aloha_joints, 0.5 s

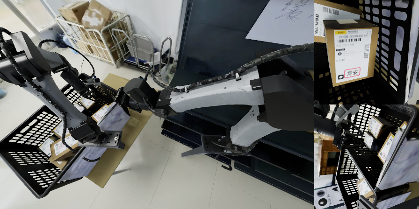R joints 75 104 62 12 7 78, 155 180 147, 35 80 -50, 6 -55 -83, 92. L joints 34 122 77 -68 7 67, 245 449 5, -25 -32 -92, -48 -78 40, 91. Camera -84 -4 552, 48 5 -88, 5 -100 -3
[0.585, 2.124, 1.344, -1.190, 0.126, 1.176, 0.98, 1.309, 1.814, 1.076, 0.212, 0.130, 1.360, 0.99]

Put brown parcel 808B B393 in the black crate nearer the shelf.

done
